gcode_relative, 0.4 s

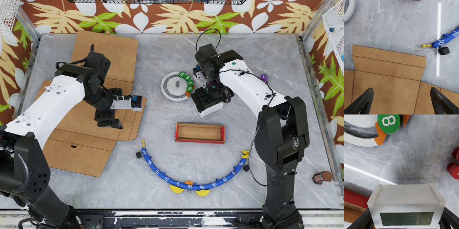R 394 -140 63, 1 0 -100, 44 -90 0, 85. L 329 160 110, -1 -34 -94, -100 3 0, 75. Camera -4 -2 854, 41 -1 -91, -1 -100 0

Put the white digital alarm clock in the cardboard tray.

T1 G91 G1 X-47.8 Y4.8 Z19.6 A1.2 B-3.8 C-14.9 S50.5
T2 G91 G1 X0.0 Y0.0 Z0.0 A0.0 B0.0 C0.0 S75.1
